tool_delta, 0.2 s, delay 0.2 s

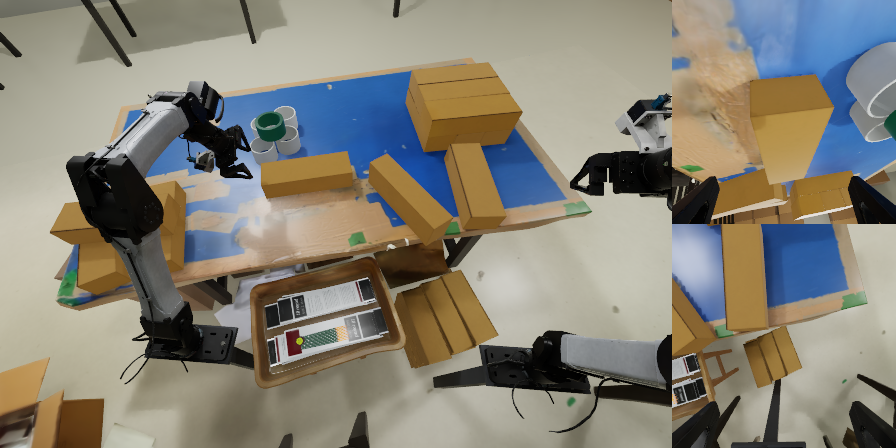R 469 413 326, 4 88 46, 100 -1 -8, 95. L -282 570 570, 37 90 22, -16 -17 97, 93. Camera 720, -4 85 53, 100 5 0

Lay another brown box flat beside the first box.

R500500500 L546482460499515503501
